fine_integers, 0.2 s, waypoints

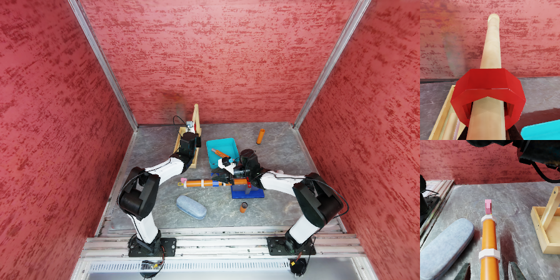R 273 28 158, -1 97 -24, 100 1 -1, 36. L 505 141 202, 97 -4 -25, -4 -100 2, 27. Camera -116 51 888, 64 0 -77, -1 -100 0
27270,2820,15828,-13872,-13846,-10691,3556,50544,14092,20237,24569,-286,18938,2660

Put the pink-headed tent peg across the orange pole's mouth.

27268,2817,15824,-13861,-13843,-10689,3562,50424,14082,19798,24701,-487,18794,0
